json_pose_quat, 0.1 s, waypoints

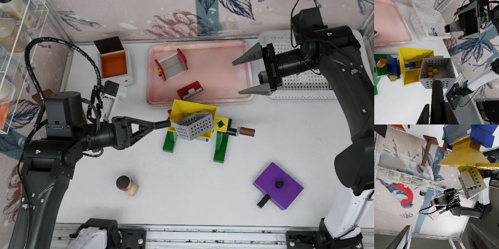R 371 -69 316, -11 95 -28, -93 -20 -32, 70. L 245 154 308, 35 -83 -43, -40 -54 74, 17. Camera -11 7 905, 40 8 -91, 2 -100 -8
{"right": {"position": [0.371, -0.069, 0.316], "rotation": [0.469, -0.677, 0.426, 0.374], "gripper": 0.070}, "left": {"position": [0.245, 0.154, 0.308], "rotation": [0.468, 0.839, -0.093, 0.261], "gripper": 0.017}}

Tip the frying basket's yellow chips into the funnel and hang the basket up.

{"right": {"position": [0.371, -0.069, 0.317], "rotation": [0.466, -0.676, 0.431, 0.374]}, "left": {"position": [0.241, 0.149, 0.325], "rotation": [0.517, 0.826, -0.053, 0.217], "gripper": 0.000}}
